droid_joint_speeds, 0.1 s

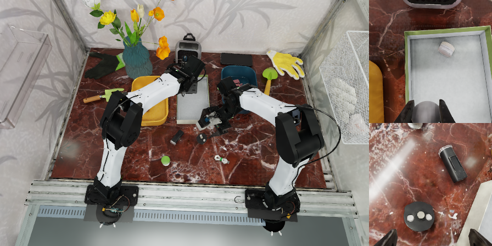R joints 30 106 72 -50 -38 -96, 263 -52 73, -22 58 -78, 84 52 15, 75. L joints -37 122 100 -39 -19 -31, 453 41 102, 57 0 -82, 0 -100 0, 26. Camera -130 27 891, 45 1 -89, 3 -100 1

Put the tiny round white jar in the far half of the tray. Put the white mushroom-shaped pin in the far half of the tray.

[0.00, 0.01, -0.01, 0.00, 0.00, 0.00, 0.17, 0.14, 0.70, 1.09, -0.38, -0.02, 0.04, 1.00]
